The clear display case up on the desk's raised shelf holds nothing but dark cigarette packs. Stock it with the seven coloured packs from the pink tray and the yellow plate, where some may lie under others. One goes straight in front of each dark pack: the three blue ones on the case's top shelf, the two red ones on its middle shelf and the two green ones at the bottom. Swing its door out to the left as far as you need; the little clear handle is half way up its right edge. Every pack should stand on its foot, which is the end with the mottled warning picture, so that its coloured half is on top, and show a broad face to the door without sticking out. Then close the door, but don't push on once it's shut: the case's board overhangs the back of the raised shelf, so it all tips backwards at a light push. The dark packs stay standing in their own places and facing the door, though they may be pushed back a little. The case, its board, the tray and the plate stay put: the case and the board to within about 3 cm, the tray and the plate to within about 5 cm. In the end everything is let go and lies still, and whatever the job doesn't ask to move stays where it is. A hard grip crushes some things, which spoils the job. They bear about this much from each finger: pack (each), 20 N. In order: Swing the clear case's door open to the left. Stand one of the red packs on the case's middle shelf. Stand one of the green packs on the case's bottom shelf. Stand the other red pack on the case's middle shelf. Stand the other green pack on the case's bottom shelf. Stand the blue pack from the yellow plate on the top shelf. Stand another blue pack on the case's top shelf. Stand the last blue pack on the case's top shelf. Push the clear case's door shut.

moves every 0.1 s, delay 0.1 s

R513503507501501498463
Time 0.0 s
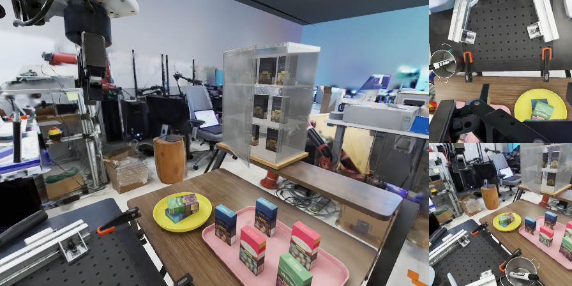C519 R440517348500597476441520579086e369427272

R526506515503503496463
R537509520503504495466
R545511523503505494476
R548511525503505494486
R548510527503505494500
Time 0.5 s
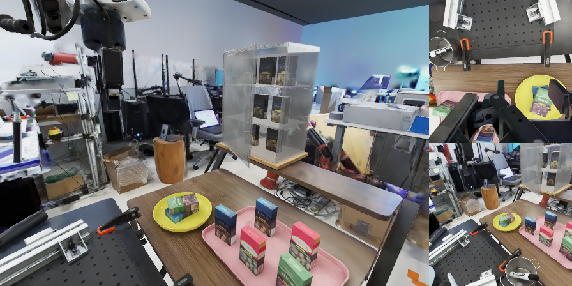C519 R447520353504598480444519581054e371425275

R548509529503506493500
R547509530504506492500
R546509530504506491500
R546510530504506491500
R546510530505506490500
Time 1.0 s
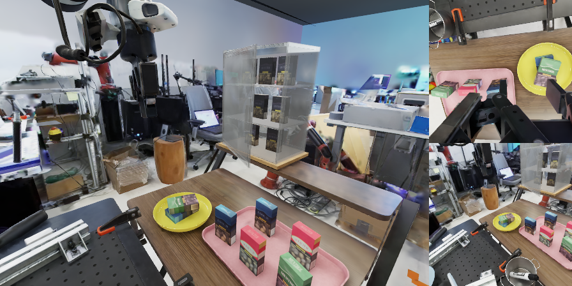C519 R464525363512598486451518586049e382422285

R546510530505506490500
R546510531506506489500
R546510532507506488500
R545510532507506488500
R546510531509507487500
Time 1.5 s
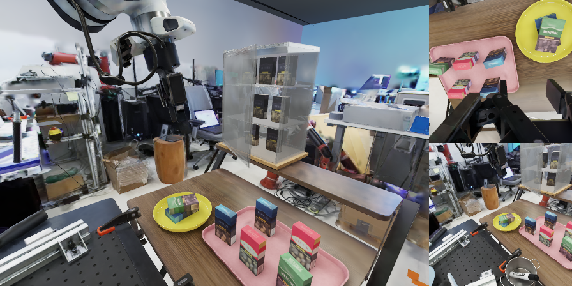C519 R477529372522597492459517590049e391421292

R546509532510507487500
R541507528510506488500
R542504527511506487500
R542501526512505487500
R537499522511504489500
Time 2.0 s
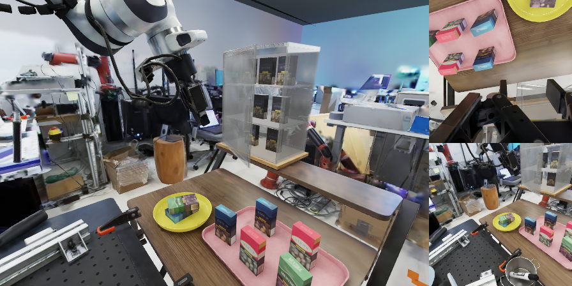C519 R493533383539592502469511594049e401422299

R533498518509503492500
R530497515507503494500
R528496513506502495500
R525496512505502496500
R522496511504501496500
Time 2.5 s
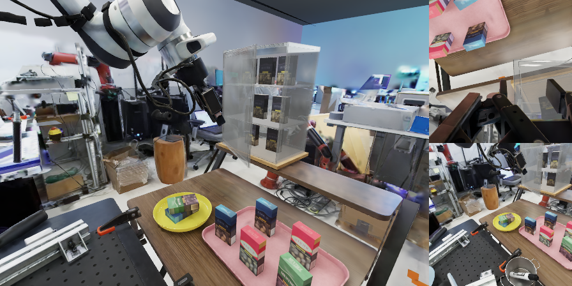C519 R503533388547588510473504596049e408423301

R519496509504501497500
R517496508503500497500
R517496507503500497500
R517496506503501497500
R516496506503501498500
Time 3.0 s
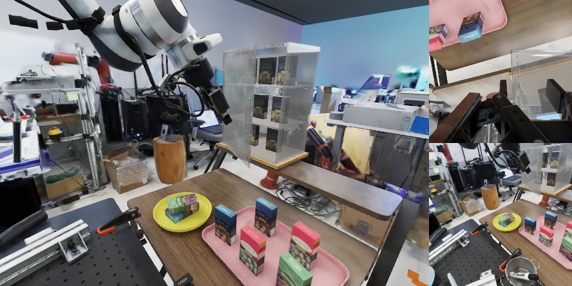C519 R507533390549586512474502596049e412423302

R513497505503500498500
R511497504
R509497503
R508496503
R507496503
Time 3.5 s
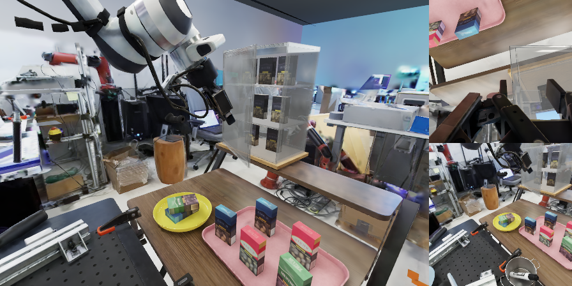C519 R509533391550586513474501596049e413424303

R507496502
R506497502
R504499501
R502500501
hold
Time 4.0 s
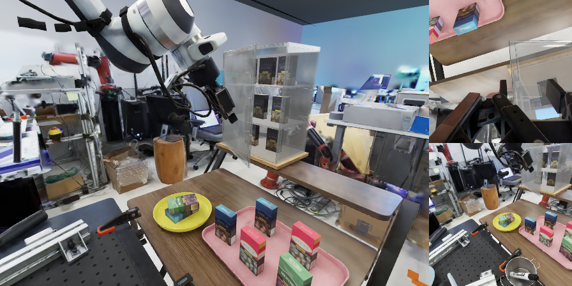C519 R511532391551585514474500596049e414424303

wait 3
R508498501
R515498503
R519498504
R516500503
R514501503
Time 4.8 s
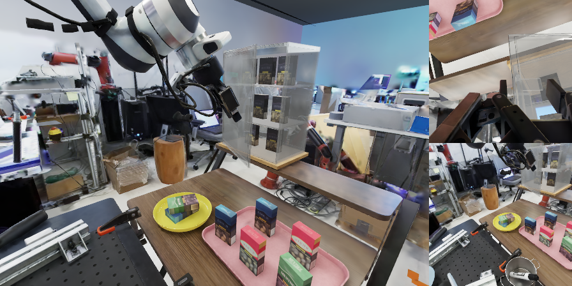C519 R514531392552584515475498597049e416425303

R513501502
R512500502
R512500501497499500500
R511500501497499500500
R511500500497499500500
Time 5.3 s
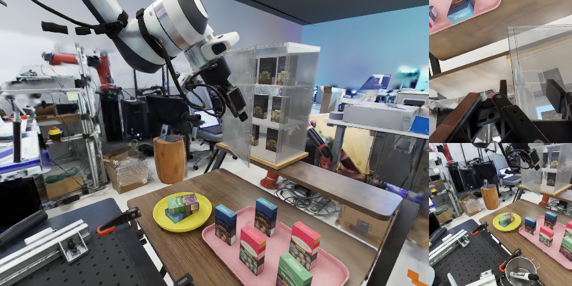C519 R519531394552584516475497597049e419426304

R510500499497499501500
R507500498496499501500
R504500498496499501500
R501500498497499501500
R499500498497499501500
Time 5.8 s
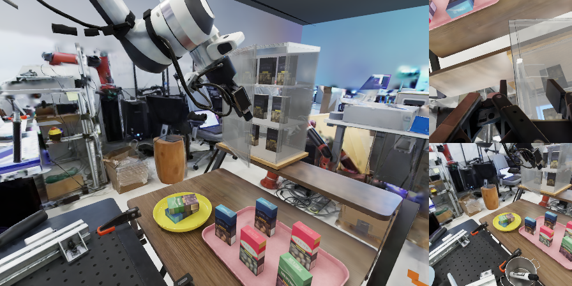C519 R522531394552584515475498597049e422427305

R499501498497499501500
R498500498
R498500500
R497500501
R497500502
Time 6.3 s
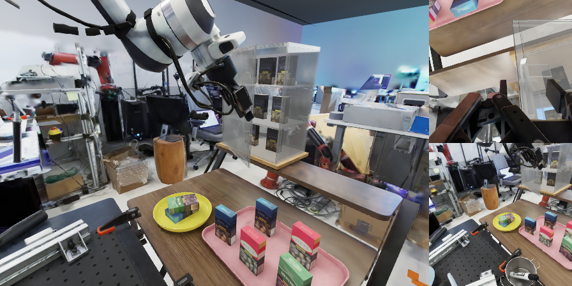C519 R522531393551585513474500597049e422427305

R498500501
hold
hold
R500500500500500500460
R500499500500500500460
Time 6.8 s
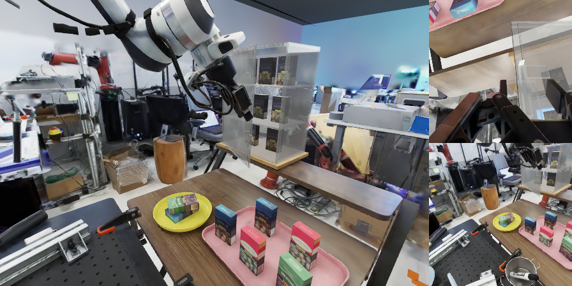C519 R522531394551585513474500597048e422427305

R500499500500500500460
R500499500500500499463
R500500500500500499473
R501500498500500499477
R501500498500500499477
